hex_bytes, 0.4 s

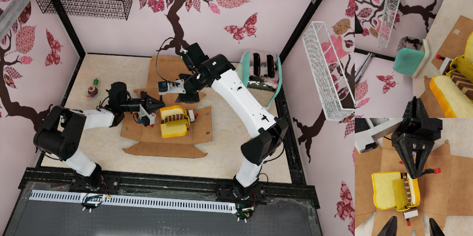R 13 646 463, -46 87 17, -13 -26 96, 37. L -52 739 489, 98 13 12, -9 95 -30, 5. Camera 915, 2 87 50, 100 -2 0

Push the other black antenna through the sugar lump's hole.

8008008008008008009788CF7E18A4881938A9DFFF
